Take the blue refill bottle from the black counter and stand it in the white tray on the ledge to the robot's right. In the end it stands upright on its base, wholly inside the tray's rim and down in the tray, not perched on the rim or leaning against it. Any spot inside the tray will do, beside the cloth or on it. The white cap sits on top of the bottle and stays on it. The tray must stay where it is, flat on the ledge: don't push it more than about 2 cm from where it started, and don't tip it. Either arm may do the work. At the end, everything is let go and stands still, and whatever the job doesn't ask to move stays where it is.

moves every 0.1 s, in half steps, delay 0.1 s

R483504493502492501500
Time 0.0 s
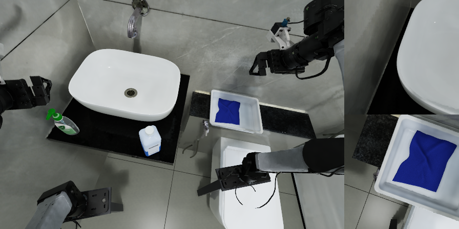C558 R582587353493590543599500517095 L408584323489554584599499514095

R467508486504484502500
R441512475506470501500
R420510468512456503500
R404510465517442505500
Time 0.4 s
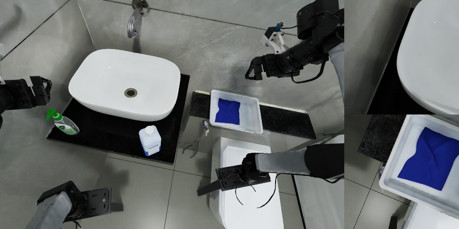C558 R575590349488590542596500528095 L408584323489554584599499514095

R400512465518432508500
R399512467519426511500
R400512470519424512500
R402512471518422514500
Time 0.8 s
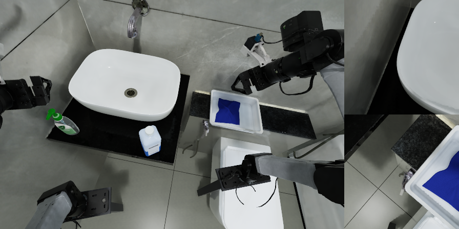C558 R561594342471587540581500558095 L408584323489554584599499514095

R402510471517420516500
R402510469516420518500
R402510464515420520500
R401510462515418522500
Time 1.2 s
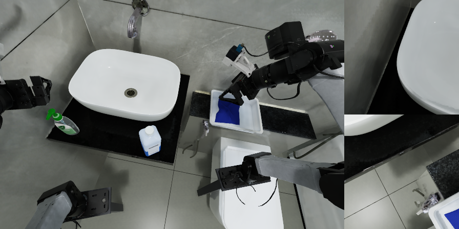C558 R548598338453583529554501584095 L408584323489554584599499514095

R402512460512418523500
R402516460509418524500
R401522457508418523500
R399524452505418524500
